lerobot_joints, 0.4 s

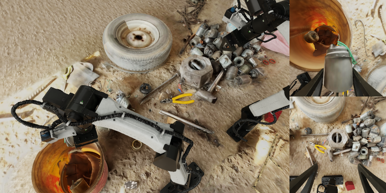R joints -14 77 99 -85 -5 -11, 271 -260 331, 47 -3 -88, -3 -100 2, 94. L joints 33 107 124 -90 -3 -41, 319 427 281, 22 20 -95, 95 -28 16, 62. Camera 5 407 895, 42 -33 -85, -62 -79 0
{"right_j1.pos": -13.6, "right_j2.pos": 76.7, "right_j3.pos": 98.8, "right_j4.pos": -84.6, "right_j5.pos": -5.0, "right_j6.pos": -11.2, "right_grip.pos": 100, "left_j1.pos": 33.2, "left_j2.pos": 107.1, "left_j3.pos": 124.4, "left_j4.pos": -90.1, "left_j5.pos": -3.0, "left_j6.pos": -41.1, "left_grip.pos": 65}

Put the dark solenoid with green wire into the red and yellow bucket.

{"right_j1.pos": -13.6, "right_j2.pos": 76.7, "right_j3.pos": 98.8, "right_j4.pos": -84.6, "right_j5.pos": -5.0, "right_j6.pos": -11.2, "right_grip.pos": 100, "left_j1.pos": 41.0, "left_j2.pos": 105.5, "left_j3.pos": 127.8, "left_j4.pos": -86.1, "left_j5.pos": -0.6, "left_j6.pos": -29.1, "left_grip.pos": 37}
